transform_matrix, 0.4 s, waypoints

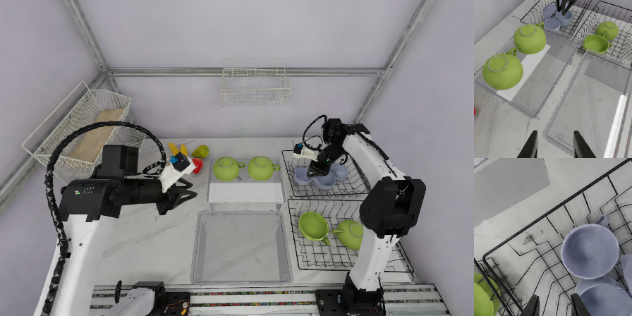R 418 -249 142, 9 24 -97, 87 -49 -4, 29. L 231 179 321, 37 -71 -60, -88 -47 1, 28. Camera -55 59 796, 64 -1 -76, -1 -100 1
right matrix: 0.481 0.872 0.093 0.418 0.839 -0.489 0.241 -0.249 0.256 -0.037 -0.966 0.142; gripper: 0.029
left matrix: 0.290 -0.883 0.370 0.231 -0.525 -0.470 -0.710 0.179 0.800 0.012 -0.600 0.321; gripper: 0.028

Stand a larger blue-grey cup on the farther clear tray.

right matrix: 0.615 0.784 0.082 0.411 0.783 -0.620 0.059 -0.296 0.097 0.028 -0.995 0.125; gripper: 0.028
left matrix: 0.289 -0.882 0.371 0.231 -0.525 -0.470 -0.709 0.179 0.800 0.010 -0.599 0.321; gripper: 0.029
